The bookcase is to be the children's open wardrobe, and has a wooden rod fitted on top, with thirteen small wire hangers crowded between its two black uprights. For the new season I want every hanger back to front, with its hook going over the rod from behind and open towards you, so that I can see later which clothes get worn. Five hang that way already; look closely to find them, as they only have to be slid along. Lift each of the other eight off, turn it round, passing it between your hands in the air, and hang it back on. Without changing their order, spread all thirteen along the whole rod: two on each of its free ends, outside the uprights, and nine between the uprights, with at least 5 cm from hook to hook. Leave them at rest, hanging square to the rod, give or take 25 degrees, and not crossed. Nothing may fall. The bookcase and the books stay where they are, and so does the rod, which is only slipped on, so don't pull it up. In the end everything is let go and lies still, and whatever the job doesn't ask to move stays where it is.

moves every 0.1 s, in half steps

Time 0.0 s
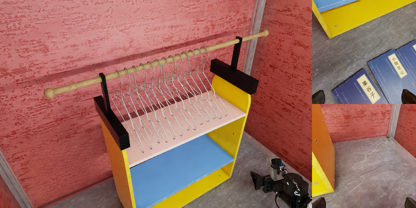C535 R609708423476523594597501524093 L498686330512573567599484500094

R499490479497492499477 L503440512524496504476
R499480458494486499477 L505382523549494506476
R494446447501480502488 L507322526574488512488
R490420447506476506500 L507280529590486514500
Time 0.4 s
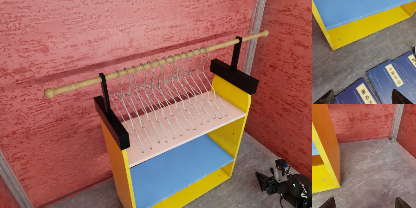C535 R609701417471520593596502530071 L500673330508560580599487500070

R486410449507474507500 L506262527596484512500
R487412447504474507500 L502258522597482511500
R484410439503472508500 L501266521595480510500
R480398436504470509500 L502266518595480510500
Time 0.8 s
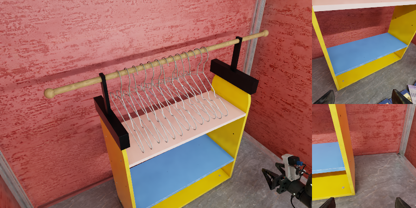C535 R608684408459510590591504541071 L503645333501522598600492500070

R477370431508466512500 L501270516595480510500
R476356425510464515500 L498270511595478510500
R469342430514462517500 L502280499591482508500
R465334435516460518500 L505284485588484507500
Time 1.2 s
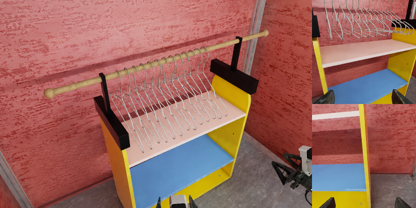C535 R605659397444495583583506556071 L506621337497487599600496503070

R458332446516458518500 L508336483565490508500
R456328450519458519500 L509384485543498508500
R452326452519458519500 L504424483528498506500
R453324449521458518500 L501444483519498504500
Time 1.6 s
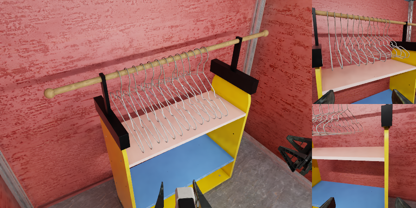C535 R599632392431481570570505571071 L508610338496472596600498504070

R460330449521464518500 L501450483517498504500
R467340450521466518500 L501452483517500504500
R480380461518476512500 L501452483516500502500
R489412472515486512500 L501452483516500502500
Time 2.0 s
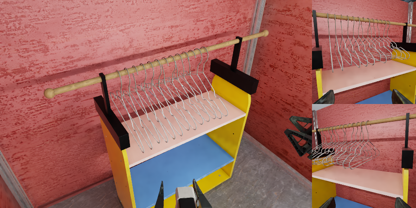C535 R594610387423469557559501581071 L507608337496470595600498504070

R496448479510492508500 L501458483516498502500
R498464482507494507500 L500472488510500501500
R504468483506496506500 L501490494
R505468485506496506500
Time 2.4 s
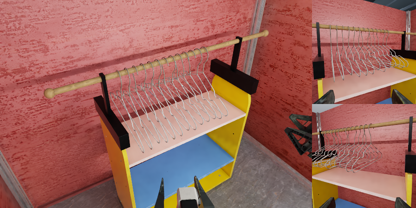C535 R593609386423469555558501582071 L508604336496464593600499504070

R505468485506496506500
R505468485506496506500
R503474486506498506500
R502484492505498504500 L499504503
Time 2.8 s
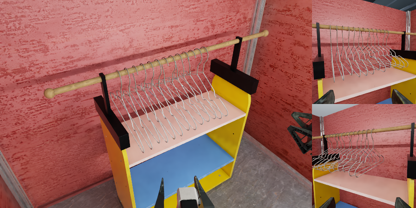C535 R594605384422466553556500583071 L508604336496464593600499504070

R501492497
hold
hold
hold
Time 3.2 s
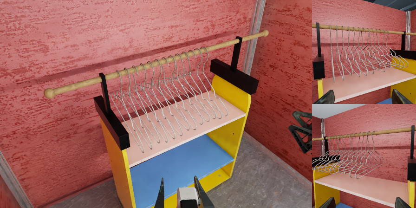C535 R594605384422465552556500583071 L508604336496464593600499504070

hold
hold
R478494484476486496500 L473514525507478500460
R454488465453470494500 L446526549516458502460
R434468438438454492500 L423528561526440500470
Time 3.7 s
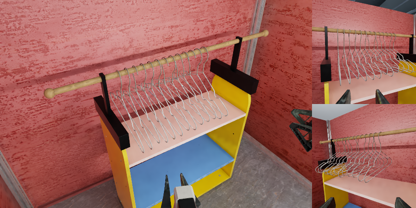C535 R590598380418468547547507588071 L504605339486460591599498514029

R425472427427448490500 L412528566532432498490
R425476427428448487500 L418522558529440500495
R424480430429450486500 L426516548524452501500
R433478436438454485500 L449508528516472502500
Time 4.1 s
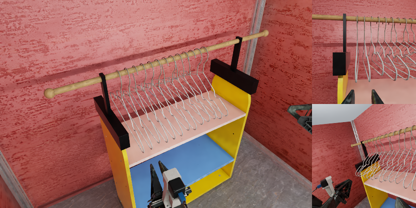C535 R579584365406477526518531593071 L493613355463455582592497540021

R441472438447458489500 L466512524506488501500
R462478456464472492500 L484510513
R478486466481482496500 L494506506
R490506488487492494500
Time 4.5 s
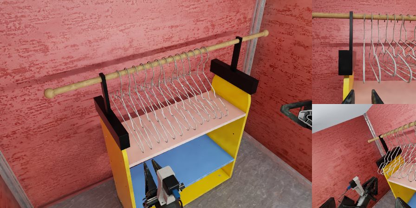C535 R571577358403481513503544590071 L490614357460454579590496543021

R498510494492498495500 L499502503
R499512498494500494500 L500504504
R498516501496500493500 L500506504
R498514501497500495500 L500506504
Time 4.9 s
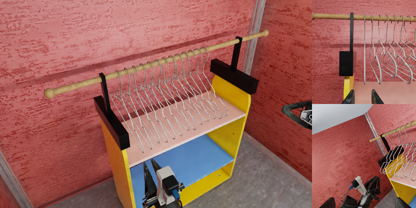C535 R572577357403481513503546589071 L490614357460454579590496544021

R497514502497500495500 L503506505
R497514502 L503506505
R497512502 L502506503
R498508501 L501506502
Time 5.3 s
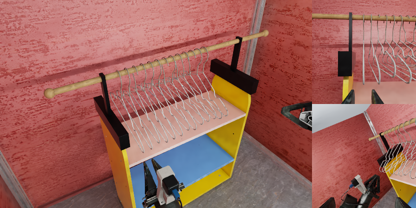C535 R571578358402482513503546588071 L490614357461454579590497543021

R498506501 L501504502
R498504501 L500506500
R498504501 L500506500
L500506500
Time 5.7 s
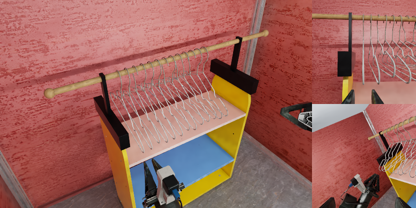C535 R571579358402483513504547588071 L490614357461453579590497543021

L500506500
R503498498 L500504500
R503496498
R503496498
